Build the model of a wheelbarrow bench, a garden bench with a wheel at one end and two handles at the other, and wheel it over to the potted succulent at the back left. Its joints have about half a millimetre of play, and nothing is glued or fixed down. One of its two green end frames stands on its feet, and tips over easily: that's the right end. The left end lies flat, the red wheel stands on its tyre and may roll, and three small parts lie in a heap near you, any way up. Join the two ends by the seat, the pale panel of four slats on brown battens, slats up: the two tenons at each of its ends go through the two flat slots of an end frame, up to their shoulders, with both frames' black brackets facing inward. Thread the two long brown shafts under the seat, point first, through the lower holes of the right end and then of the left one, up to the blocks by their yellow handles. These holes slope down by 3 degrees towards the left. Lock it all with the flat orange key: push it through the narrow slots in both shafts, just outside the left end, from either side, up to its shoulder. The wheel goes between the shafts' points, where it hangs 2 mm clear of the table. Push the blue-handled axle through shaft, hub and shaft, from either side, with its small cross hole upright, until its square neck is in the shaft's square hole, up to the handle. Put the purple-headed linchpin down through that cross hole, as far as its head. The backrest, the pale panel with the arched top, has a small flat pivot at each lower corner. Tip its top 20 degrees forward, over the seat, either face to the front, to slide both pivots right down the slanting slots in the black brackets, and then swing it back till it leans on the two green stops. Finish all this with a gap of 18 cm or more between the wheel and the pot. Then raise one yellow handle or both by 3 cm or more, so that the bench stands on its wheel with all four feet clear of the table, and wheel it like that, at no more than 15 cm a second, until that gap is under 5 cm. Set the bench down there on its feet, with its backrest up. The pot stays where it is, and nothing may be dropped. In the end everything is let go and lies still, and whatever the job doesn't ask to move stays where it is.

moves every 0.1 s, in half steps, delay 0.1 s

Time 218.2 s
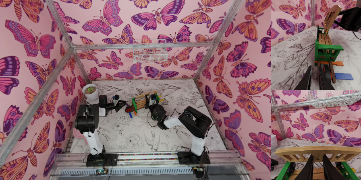C551 R519678381469494595595499531024 L477697378590521538538500408018

R493524502497494500490 L484450491497502498500
R496522502 L483450492
R499514502 L486448495
R499506502 L489452494
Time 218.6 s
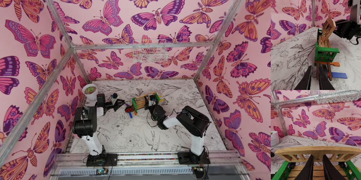C551 R518682382467497594594498533024 L474693377590521538539497408018

R500506503 L490456493
R499508504 L489456494
R499512504 L489454494506502499500
R499508504 L491456496507502498500
